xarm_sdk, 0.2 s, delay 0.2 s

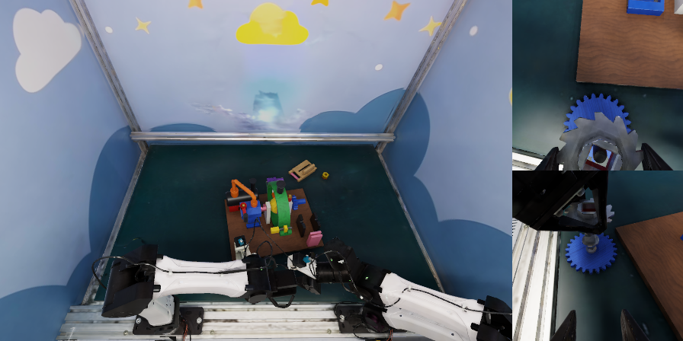R 111 -57 87, 12 85 -51, 99 -14 0, 37. L 115 77 96, 48 13 -87, 27 -96 1, 67. Camera -132 60 879, 64 -2 -77, -1 -100 2
right.set_servo_cartesian([110.9, -56.6, 86.9, -180.0, -59.4, 81.7])
right.set_gripper_position(334)
left.set_servo_cartesian([114.5, 77.3, 95.9, 179.6, -30.1, 15.7])
left.set_gripper_position(599)

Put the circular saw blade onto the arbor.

right.set_gripper_position(327)
left.set_servo_cartesian([113.9, 76.5, 82.1, 179.8, -29.8, 15.8])
left.set_gripper_position(478)
